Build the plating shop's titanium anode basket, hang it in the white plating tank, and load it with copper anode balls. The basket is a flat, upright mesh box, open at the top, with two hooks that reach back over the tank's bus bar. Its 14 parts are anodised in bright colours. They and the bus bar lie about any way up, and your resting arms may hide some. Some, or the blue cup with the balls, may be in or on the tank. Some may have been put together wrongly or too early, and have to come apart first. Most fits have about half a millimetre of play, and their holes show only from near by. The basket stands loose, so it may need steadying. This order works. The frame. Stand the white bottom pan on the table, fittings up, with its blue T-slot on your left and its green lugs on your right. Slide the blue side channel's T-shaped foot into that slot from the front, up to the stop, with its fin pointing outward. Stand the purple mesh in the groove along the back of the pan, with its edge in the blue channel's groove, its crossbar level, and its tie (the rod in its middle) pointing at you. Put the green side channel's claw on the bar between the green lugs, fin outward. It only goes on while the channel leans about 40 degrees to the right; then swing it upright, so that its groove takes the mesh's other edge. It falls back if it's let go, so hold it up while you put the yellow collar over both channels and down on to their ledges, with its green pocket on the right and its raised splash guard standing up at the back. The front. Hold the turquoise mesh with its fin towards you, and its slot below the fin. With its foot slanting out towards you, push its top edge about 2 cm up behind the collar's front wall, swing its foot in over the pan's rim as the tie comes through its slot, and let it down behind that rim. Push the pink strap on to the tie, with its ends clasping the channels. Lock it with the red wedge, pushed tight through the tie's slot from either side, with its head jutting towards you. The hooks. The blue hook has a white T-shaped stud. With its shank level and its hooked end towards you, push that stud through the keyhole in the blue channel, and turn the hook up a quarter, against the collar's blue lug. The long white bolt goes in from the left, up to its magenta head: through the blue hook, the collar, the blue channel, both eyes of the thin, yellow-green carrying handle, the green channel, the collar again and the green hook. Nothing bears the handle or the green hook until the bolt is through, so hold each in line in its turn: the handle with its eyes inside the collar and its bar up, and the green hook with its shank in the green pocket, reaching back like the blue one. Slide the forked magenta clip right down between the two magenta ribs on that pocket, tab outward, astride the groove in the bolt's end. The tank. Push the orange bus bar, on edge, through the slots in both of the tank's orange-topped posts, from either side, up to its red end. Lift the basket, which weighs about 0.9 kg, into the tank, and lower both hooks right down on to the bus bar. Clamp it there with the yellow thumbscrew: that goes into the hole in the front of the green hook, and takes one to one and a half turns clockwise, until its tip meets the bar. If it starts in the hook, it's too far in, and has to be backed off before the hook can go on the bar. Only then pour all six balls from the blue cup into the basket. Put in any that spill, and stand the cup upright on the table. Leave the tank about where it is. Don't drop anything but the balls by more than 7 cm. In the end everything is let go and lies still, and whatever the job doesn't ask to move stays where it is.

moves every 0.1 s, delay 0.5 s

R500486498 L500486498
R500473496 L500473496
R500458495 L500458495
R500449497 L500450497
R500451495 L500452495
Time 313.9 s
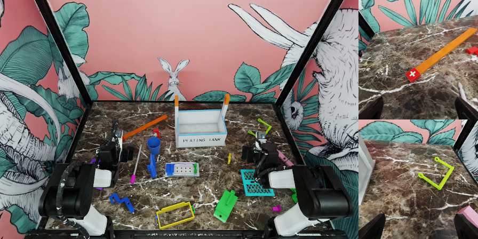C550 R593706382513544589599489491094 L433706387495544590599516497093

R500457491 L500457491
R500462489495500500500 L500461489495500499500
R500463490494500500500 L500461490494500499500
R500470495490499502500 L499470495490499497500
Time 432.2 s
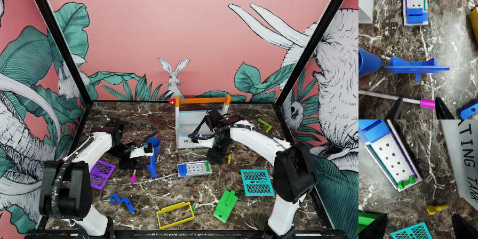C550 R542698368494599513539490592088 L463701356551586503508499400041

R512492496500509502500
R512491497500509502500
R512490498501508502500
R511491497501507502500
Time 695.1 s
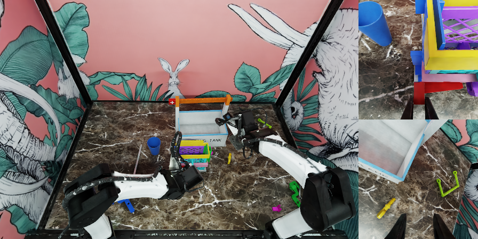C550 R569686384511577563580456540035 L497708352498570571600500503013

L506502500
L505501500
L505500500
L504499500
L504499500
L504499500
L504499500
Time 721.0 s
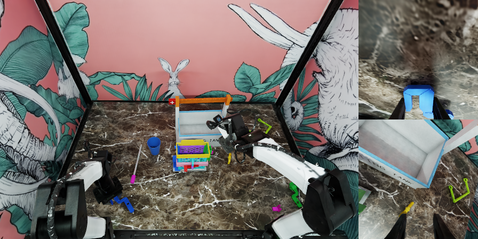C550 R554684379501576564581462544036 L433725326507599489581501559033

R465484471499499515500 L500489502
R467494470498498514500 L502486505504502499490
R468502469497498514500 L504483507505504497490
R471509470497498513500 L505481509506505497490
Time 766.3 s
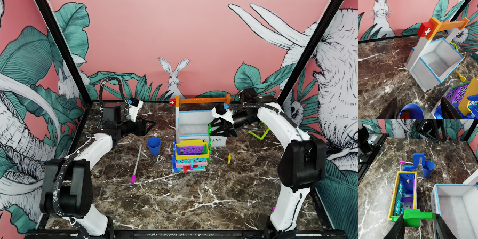C550 R534668378413550496495499600037 L471677396568542560573463443055

hold
hold
hold
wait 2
R500502500
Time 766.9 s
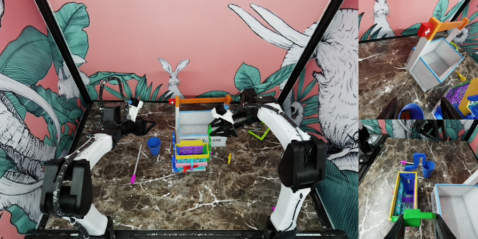C550 R534668378413550496495500600037 L471677396568542560573463443055

R500504500
R500505501
R500506501
R500505502
R500506502
R500506502
R500507501
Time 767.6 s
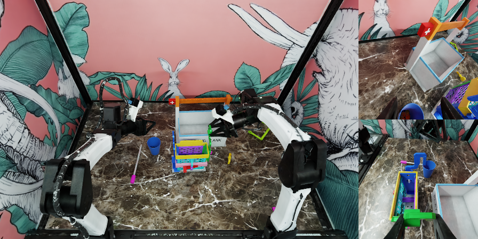C550 R534669377413550496495500600037 L471677396568542560573463443055

R499507501
R499507501
R499505501
R499503501
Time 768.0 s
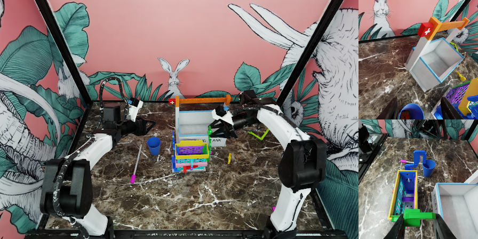C550 R534670378413549496495500600037 L471677396568542560573463443055

hold
hold
hold
R499505501
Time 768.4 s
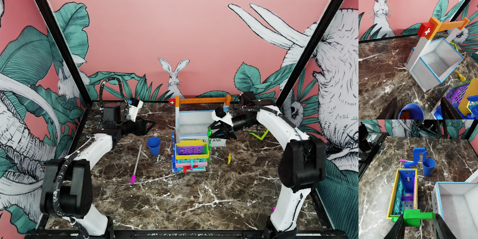C550 R534672378413549496495500600037 L471677396568542560573463443055

R499509501
R499511500
R499512501
R500509501
R500509501
R499510501
R499510500
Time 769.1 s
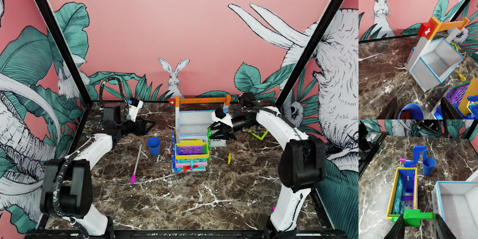C550 R534673378413549496495500600037 L471677396568542560573463443055

R499507501
R499505501
R499503501
R499503501
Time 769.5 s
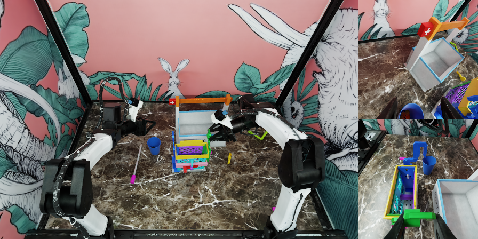C550 R534676378413549496495499600037 L471677396568542560573463443055

R499503501
R500503501
R500503501
R500503501
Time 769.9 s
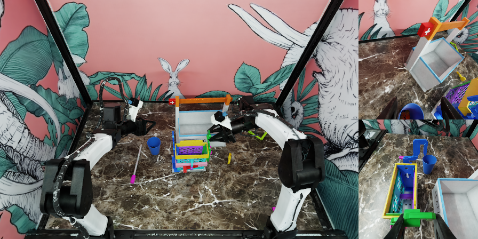C550 R534677378413549497495499600037 L471677396568542560573463443055

R500503501
R500503501
R500503500
R500503500
R500503500
R500503500
R500503500
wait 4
R500500500500501499524
R500500500500501499524
R500500500500501499517
hold
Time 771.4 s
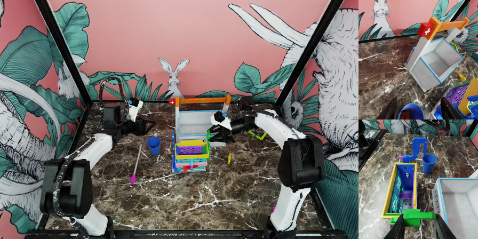C550 R534678378413549496495499600037 L471677396568542560573463443055

hold
hold
hold
hold
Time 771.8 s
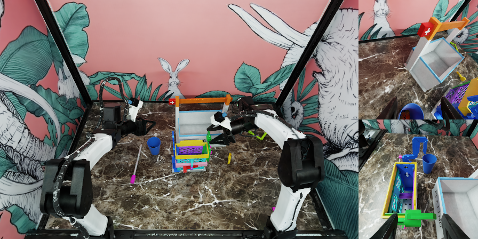C550 R534678378413549497496499600059 L471677396568542560573463443055

hold
R501498500
R501498500
R501498500
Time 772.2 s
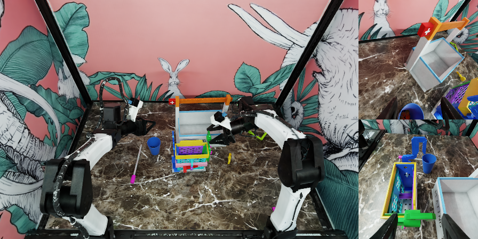C550 R534678378413549497496500600059 L471677396568542560573463443055

R500497499
R500497499
R500497499
R500498500
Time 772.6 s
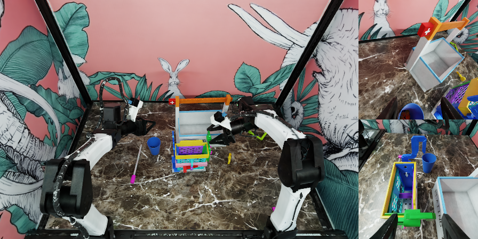C550 R534679378413550497497500600059 L471677396568542560573463443055

hold
hold
hold
R502499500 L496508491494498505500
R504498500 L492515481488496509500
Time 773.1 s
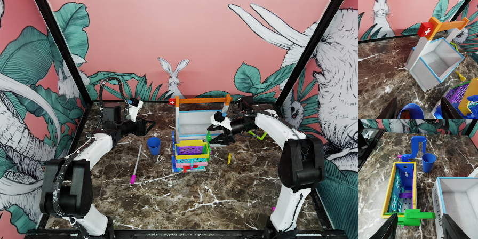C550 R534678378414550497497499600059 L471677396568542560573463443055

R506496500 L488522472484494513500
R507495501 L485521467483493515500
R508493502 L484522464482493517500
R509492503 L485527462480493518500
R509493503 L484530461478493518500
R509493502 L483530460478493518500
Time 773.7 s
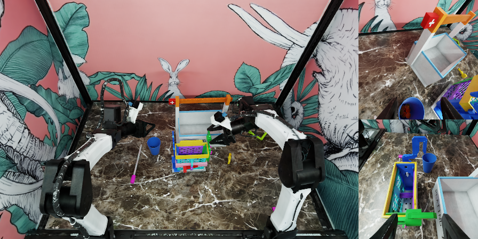C550 R535678378414550497496500600059 L469680393565549558576461448055

R511493502499501500500 L481527460479493518495
R513493501499502499500 L481525460479493518495
R519494498495507496500 L481524460479493518500
R525495495493512492500 L481525459479492518500
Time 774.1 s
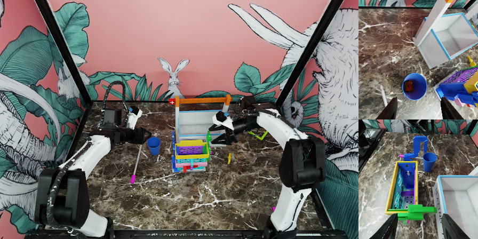C550 R537677377414551497496500600059 L465686384553567552584465459055

R527496492490516489500 L481524459479491518500
R526500489488519487500 L480525458479491519500
R524506490485521487500 L479526456478491519500
R524510491484522486500 L478529455476491519500
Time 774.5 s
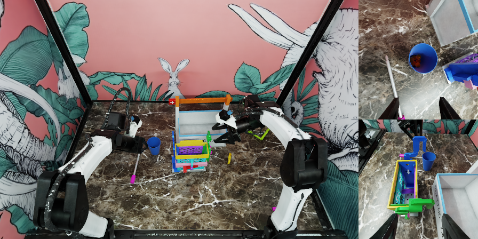C550 R540676377414551498498501600059 L461695373539583539591472470051

R525511494485522486500 L478529455476491519500
R523510496487521487500 L479528457477491518500
R520509497488518489500 L481523461480492516500
R520509496489517490500 L484515471486494512500
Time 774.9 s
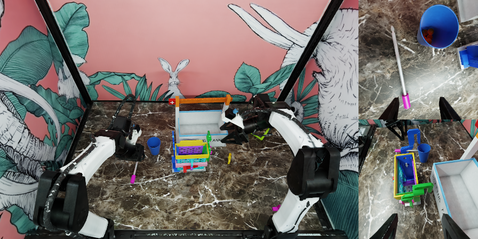C550 R547672375420559506512506599059 L457701364524594526596481479051

R520510495489517490500 L488509479490496509500
R519509494489516491500 L490505483492498507500
R514507496492512493500 L492504485493498506500
R512506497493510494500 L493504485493499505500
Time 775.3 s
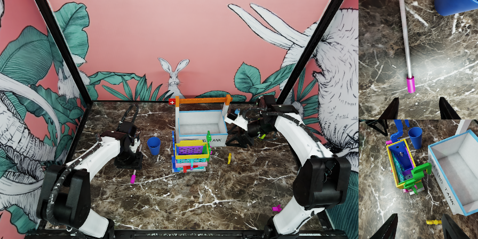C550 R553673371430570513532515594059 L453708354510599509599492487051

R512506497493510494500 L493504486494499505500
R513506496493510494500 L494504488495499504500
R513505496494510494500 L496503491496499503500
R513505496494510494500 L498502495497499502500
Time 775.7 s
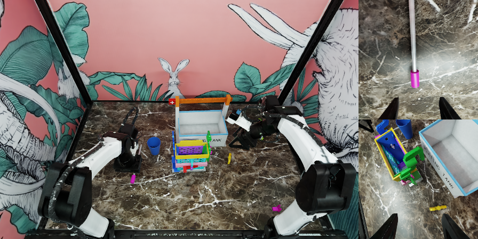C550 R557674370439577516546519587059 L451710351505600505599496490051

R510505498495508496500 L499501498
R508505499496506497500
R506505500497504498500
R505504500498503499500 L501499502
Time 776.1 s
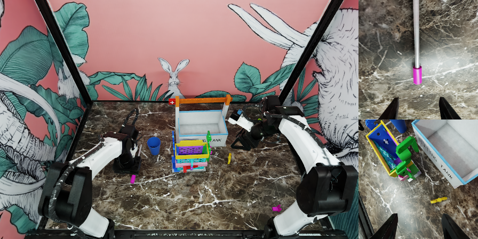C550 R560675368444581516554521582059 L450711349502600501600499491051

R504504501 L501499502
R504504501 L501499502
R503503501
R501502501
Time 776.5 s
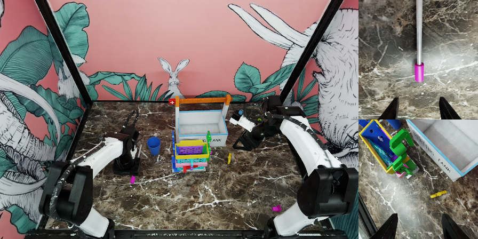C550 R562675367448584517559521578059 L449711348500600499600500492051

L501499502
hold
hold
hold
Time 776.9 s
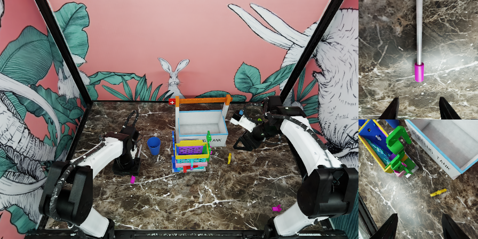C550 R562675367449584517561522576059 L449711348500600499600500492051

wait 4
L500511500
L500520499
L499528497
L498528494
L499524496
L500519499
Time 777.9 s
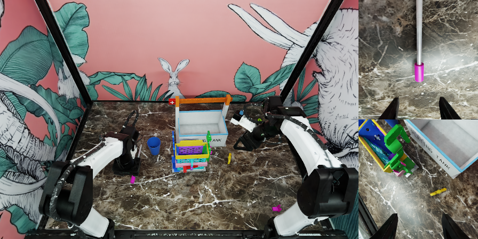C550 R563676367449585517561522576059 L450711348500600499600500492051

L499517499
L499513498
L499512496
L499512495
